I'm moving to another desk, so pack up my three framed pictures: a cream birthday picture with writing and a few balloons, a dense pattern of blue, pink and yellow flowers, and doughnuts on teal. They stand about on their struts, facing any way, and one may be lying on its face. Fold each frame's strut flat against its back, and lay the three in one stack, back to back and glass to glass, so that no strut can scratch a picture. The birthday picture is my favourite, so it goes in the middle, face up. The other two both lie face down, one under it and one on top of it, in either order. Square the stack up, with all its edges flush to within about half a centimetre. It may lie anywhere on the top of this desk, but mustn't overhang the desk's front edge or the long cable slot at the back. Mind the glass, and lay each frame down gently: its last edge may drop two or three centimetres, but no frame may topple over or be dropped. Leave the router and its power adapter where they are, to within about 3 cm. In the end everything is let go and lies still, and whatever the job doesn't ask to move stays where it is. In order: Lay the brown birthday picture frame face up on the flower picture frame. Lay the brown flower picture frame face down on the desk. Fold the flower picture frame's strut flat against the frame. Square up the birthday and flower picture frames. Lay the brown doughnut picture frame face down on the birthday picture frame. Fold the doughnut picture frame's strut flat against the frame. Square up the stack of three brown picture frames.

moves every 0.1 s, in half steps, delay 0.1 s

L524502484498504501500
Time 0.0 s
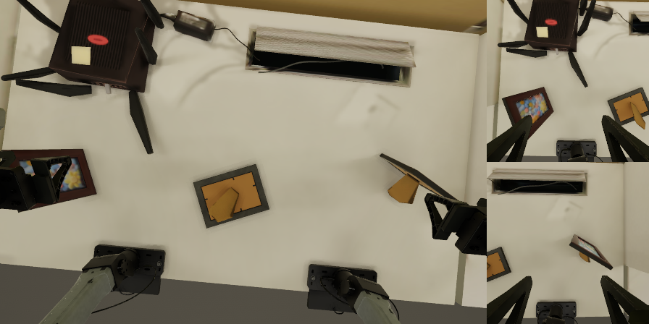C588 R591604237506589545600498491092 L413604255504589546600500491092

L548506466494508500500
L584524454485518501500
L606534451482524502500
L617548458478526503500
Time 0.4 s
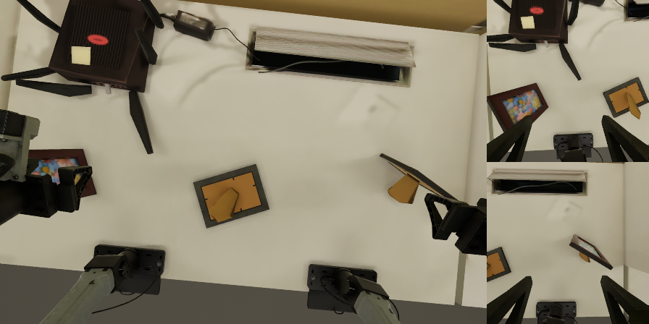C588 R591604237506589545600498491092 L426609249509593536598498479092

L615560467474524504500
L614564475475522506500
L617570479475520508500
L619566478482518508500
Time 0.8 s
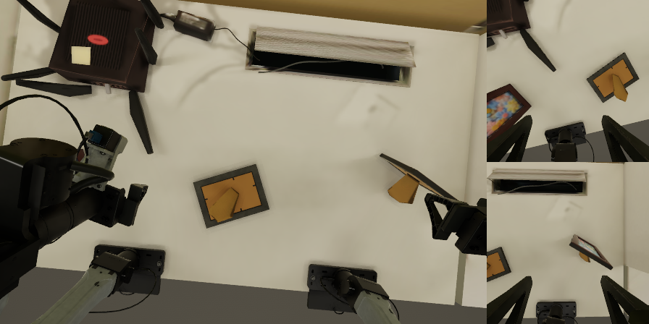C588 R591604237506589545600498491092 L447620243511598519592497461092

L623560477487516506500
L621560471489516506500
L620564469490514503500
L612574462489514506500
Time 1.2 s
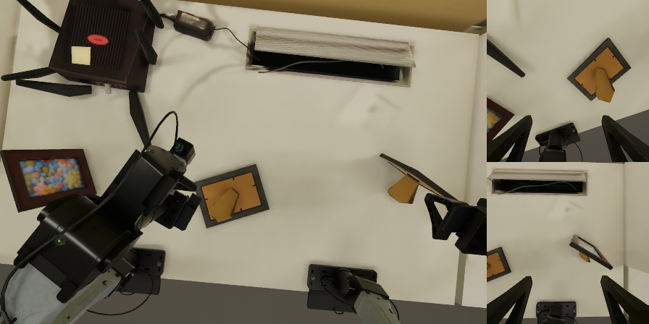C588 R591604237506589545600498491092 L468630238509599510586497449092

L603582456489516510500
L586592449487516513500
L576596448488518514500
L552580454492514513500
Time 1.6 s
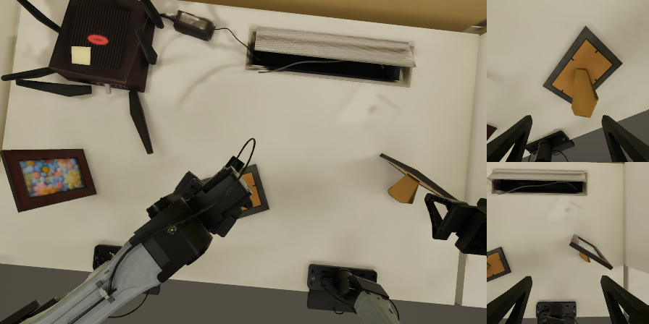C588 R591604237506589545600498491092 L484646230503600502579499439092

L538562462493512511500
L521534481497504505500
L513516494
L508506499
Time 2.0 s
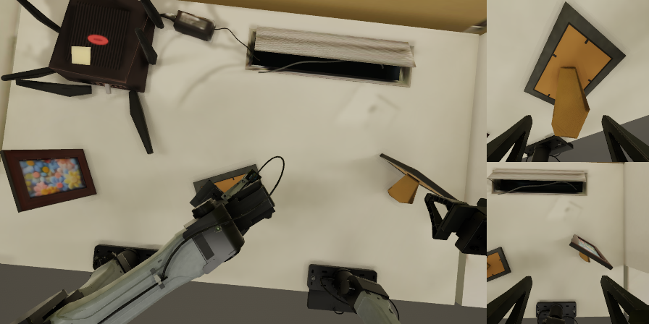C588 R591604237506589545600498491092 L487653226498600498576501435092

L506504500
L506504500
L506504500
L506502498
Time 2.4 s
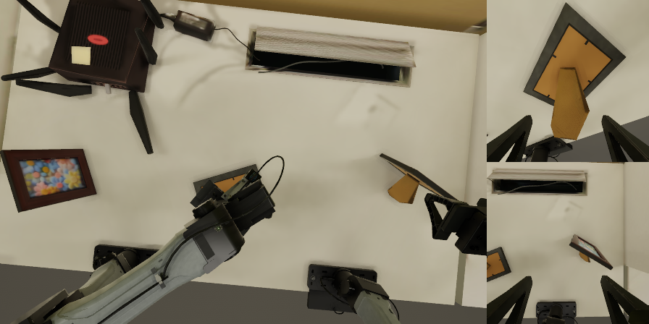C588 R591604237506589545600498491092 L488653226498600499577500436092

L504502499
hold
hold
hold
